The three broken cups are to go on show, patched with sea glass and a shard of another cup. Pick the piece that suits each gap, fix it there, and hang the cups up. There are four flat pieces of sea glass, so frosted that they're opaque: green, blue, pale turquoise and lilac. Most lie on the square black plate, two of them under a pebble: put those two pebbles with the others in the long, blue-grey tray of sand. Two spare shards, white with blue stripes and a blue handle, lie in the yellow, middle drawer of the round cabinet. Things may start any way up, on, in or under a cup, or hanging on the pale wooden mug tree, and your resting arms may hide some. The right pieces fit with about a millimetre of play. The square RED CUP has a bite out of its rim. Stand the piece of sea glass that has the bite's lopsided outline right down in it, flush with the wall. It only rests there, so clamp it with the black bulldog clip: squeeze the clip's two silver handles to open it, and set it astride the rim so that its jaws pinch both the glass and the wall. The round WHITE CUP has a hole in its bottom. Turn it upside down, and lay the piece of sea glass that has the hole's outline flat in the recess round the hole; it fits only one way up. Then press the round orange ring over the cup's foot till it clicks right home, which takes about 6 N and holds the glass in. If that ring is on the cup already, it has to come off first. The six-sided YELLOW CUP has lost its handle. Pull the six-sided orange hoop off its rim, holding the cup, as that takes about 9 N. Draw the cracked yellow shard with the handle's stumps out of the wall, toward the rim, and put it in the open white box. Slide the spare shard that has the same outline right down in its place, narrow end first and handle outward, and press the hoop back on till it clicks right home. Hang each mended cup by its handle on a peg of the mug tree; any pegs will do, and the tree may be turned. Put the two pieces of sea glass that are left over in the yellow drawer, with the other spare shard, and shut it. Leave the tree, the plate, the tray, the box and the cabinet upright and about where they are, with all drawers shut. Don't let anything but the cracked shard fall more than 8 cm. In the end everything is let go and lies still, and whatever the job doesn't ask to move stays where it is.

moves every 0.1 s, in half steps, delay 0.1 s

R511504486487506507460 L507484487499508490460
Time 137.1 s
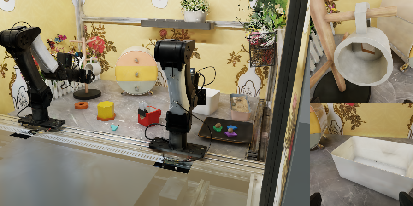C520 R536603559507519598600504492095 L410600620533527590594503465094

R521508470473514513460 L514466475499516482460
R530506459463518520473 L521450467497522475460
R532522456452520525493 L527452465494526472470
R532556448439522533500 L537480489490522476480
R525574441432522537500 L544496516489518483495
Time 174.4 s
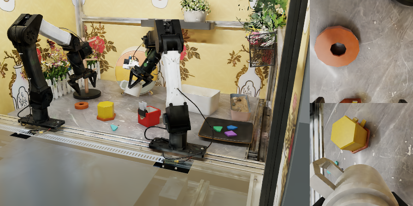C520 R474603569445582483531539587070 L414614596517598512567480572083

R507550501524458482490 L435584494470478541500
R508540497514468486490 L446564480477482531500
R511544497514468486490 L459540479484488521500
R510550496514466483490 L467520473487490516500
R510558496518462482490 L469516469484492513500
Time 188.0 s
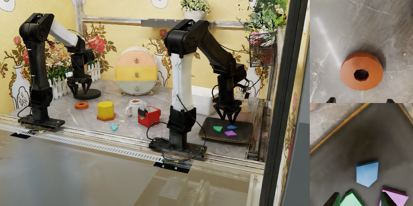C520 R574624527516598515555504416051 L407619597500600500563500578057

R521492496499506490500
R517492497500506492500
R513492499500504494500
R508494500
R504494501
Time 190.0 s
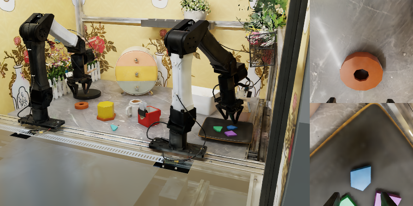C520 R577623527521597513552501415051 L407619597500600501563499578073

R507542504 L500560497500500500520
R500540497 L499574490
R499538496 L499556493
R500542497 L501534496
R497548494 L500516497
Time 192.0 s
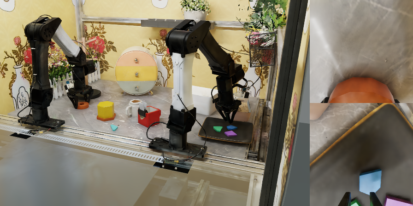C520 R573622532519597515555502417025 L407633597500600501563499578067

R414468524493496513500 L497502497499498501490
R411474524493496513500 L499504496499498501490
R441478514494500508500 L499502496
R445474516496502507500 L497504497
R438474520497500506500 L499504496
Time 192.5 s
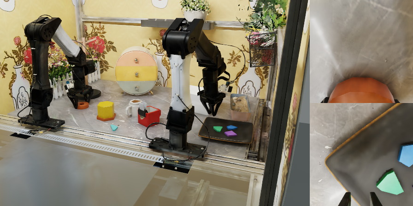C520 R558619537512599512560503420025 L407633597500600501563499578067

R422470530497496508500 L497502497
R443474520 L497502497
R445474518499502507500 L499488496
R438476520497500508500 L499472496
R419476530496496510500 L497458497
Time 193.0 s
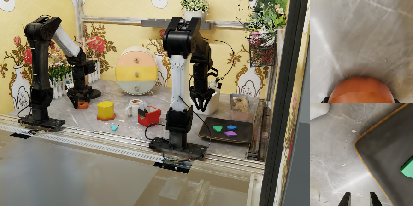C520 R546616543508599512563505423025 L406633596500600501563500578067

R442480521496498507500 L500458500
R443486517494500508500 L503448506
R438488517492500508500 L501444504
R421484526492496511500 L500436503
R441486520494498508500 L500446503
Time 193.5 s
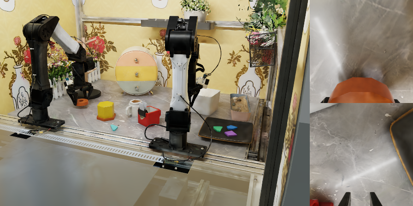C520 R532613550502599512568507427025 L406627596499600500563500578067

R442486516493500510500 L500448500
R435486517492498508500 L499446499
R419484527490494510500 L500438500
R439486518492496508500 L500446500
R443488514492498508500 L499462499
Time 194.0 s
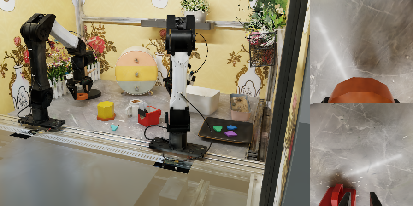C520 R518610557496599510571510430025 L407619597500600500563500578067

R438486514492498508500 L496476496
R422484524492494508500 L499480499
R439488516493496507500 L500480503
R443488514490498507500 L501480504
R439486513490498507500 L501482504
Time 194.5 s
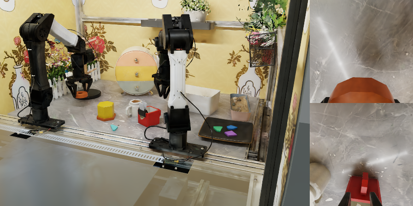C520 R506608562491599508573512432025 L406618596499600500562501578067

R425484524489494508500 L501488504
R439488513490494507500 L499494501
R442490510490496507500
R439488510490496507500
R425486521490494507500
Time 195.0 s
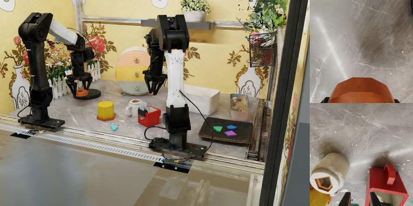C520 R494606568487599506575514435025 L406616596500600500562500578067

R439490513492494506500
R445496507489494506500
R451500504487496504500
R449500511489496506500
R451502507490494504500
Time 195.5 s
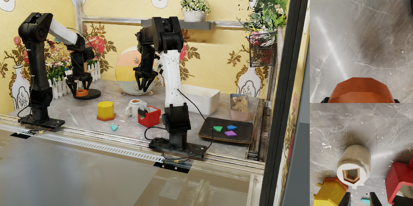C520 R482604574482598504577517438025 L406616596500600500562500578067

R462500499490496504500
R473506496492498503500
R483514494492498500500
R487520493493498499500
R487522496494498500500
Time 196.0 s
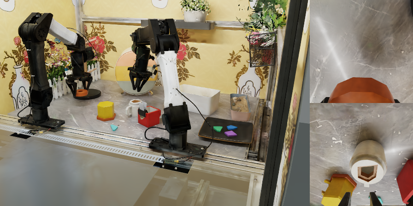C520 R477606575480598501578517439025 L406616596499600500562500578067

R487520499
R487522499
R489526497494498500500
R490524493493498499500
R493520490493498499500
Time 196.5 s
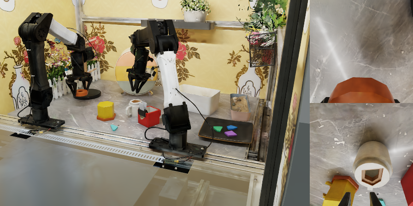C520 R475608576479598502578518440025 L406616596499600500562500578067

R496516490493498499500
R497512489494498500500
R497512489493498499500
R499512490493498499500
R499512490
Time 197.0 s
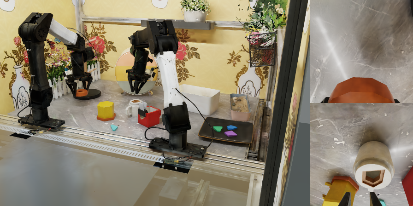C520 R475609576479598501578517440025 L406616596499600500562500578067

R500508492
R500502492
R501500493
R501500496
hold
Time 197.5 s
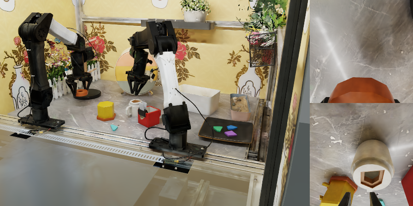C520 R475610575479598499578516440025 L406616597499600501562500578067

hold
hold
hold
R528502489503504497523
R555504476504506493523
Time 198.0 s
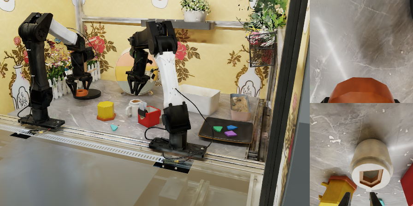C520 R476612572481598496578513439041 L406616597499600501562500578067

R576500466506508492512
R565476489516508496500
R566466499523508494500
R568474494521506493500
R582484483518506490500
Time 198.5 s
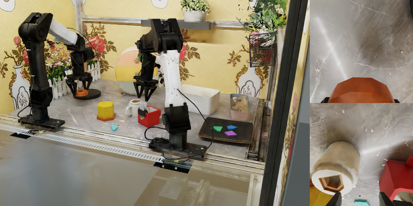C520 R487613565484599496575510435047 L406616597499600501562500578067

R568484491517504491500
R569484493518504490500
R572484490518504490500
R586486482517506489500
R572484490517506489500
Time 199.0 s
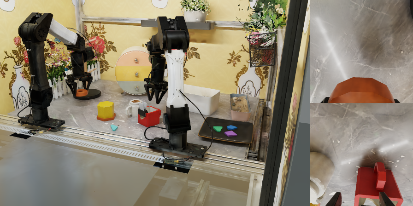C520 R501614558488599499572508431047 L406616597499600501562500578067

R571484491517504489500
R574488486516504487500
R586490479517506486500
R572486487516504487500
R571486489516502487500
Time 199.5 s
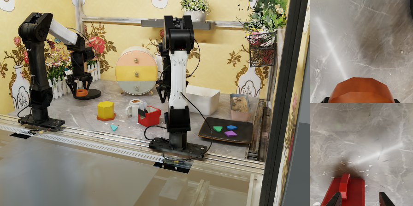C520 R515614552493600502567506426047 L406616597499600501562500578067

R575490487514502486500
R590494474513506484500
R574490483514504486500
R572488484516502484500
R576490483516500484500
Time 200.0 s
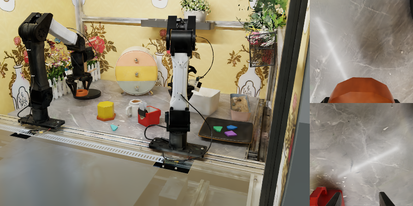C520 R527615547498600505564505423047 L406616597499600501562500578067

R589492476514504483500
R575490484513502484500
R574490486513500484500
R578492482511500483500
R590492474513504482500
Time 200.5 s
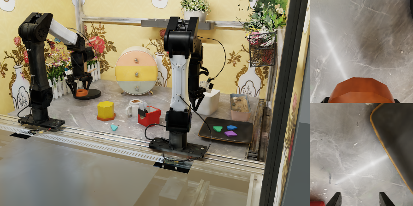C520 R541616540503600508560504420047 L406616597499600501562500578067

R574490483511502483500
R574490483511500483500
R579492483511500480500
R592492473511504480500
R575490482510500482500
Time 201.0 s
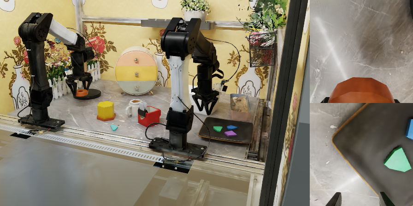C520 R554617533508599509555503417047 L406616597499600501562500578067

R576490483511500480500
R578494484511500480500
R582496480511502480500
R575494484510500482500
R554492494507496484500
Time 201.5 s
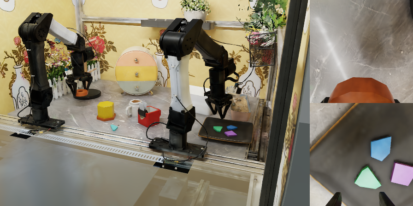C520 R567618528514598512551503414047 L406616597499600501562500578067

R544502501506496486500
R538510504506496489500
R537514503506500489500
R535510501506500489500
R533506504506500489500
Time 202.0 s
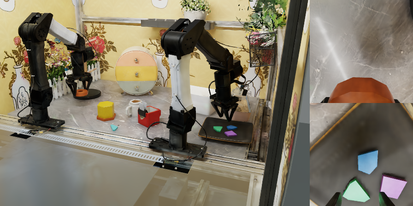C520 R572621526517598512552502414047 L406616597499600501562500578067

R533506504506500489500
R533506504504500490500
R531508503506500492500
R527504504506500492500
R523498506506500492500
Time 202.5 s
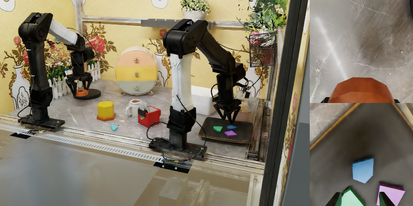C520 R575623526518598512551502414047 L406616597499600501562500578067

R518494507506500492500
R517494506506500492500
R516494504504500493500
R514494506504500493500
R513494504503500494500
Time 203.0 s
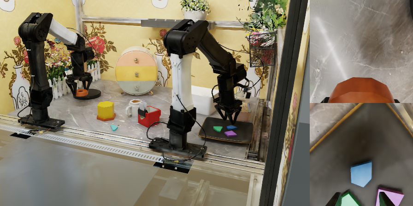C520 R576623526519597514552502414047 L406616597499600501562500578067

R510494504
R507496501
R504496501
R503498500
hold
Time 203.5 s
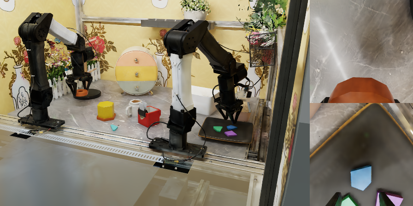C520 R577623527521597515552502414047 L406616597499600501562500578067

hold
R507518501
R511538503
R510538501
R504528499
R506518503
R507524504
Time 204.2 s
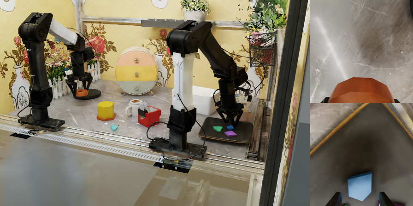C520 R578627527521597515552502414047 L406616597499600501562500578067

R504530501
R501532499
R501520499
R503512500
R500508500
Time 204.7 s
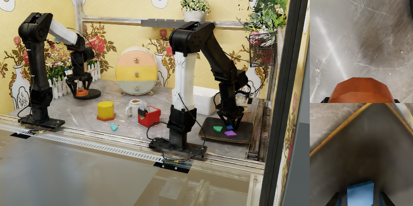C520 R579630528522596515552502414047 L406616597499600501562500578067

R497510497
R496510496
R496510496
R496508496496500501475
R497506497497500500475
